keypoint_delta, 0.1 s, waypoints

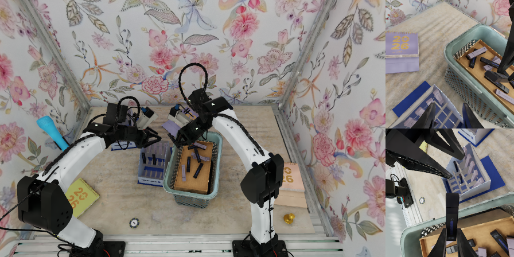R -59 641 452, -65 76 -5, 45 43 78, 12. L -152 658 493, 75 58 32, 52 -23 -82, 34. Camera 884, -1 78 63, 100 1 0

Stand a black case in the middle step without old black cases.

R503498528480475496452454498 L484484508527448455555439479
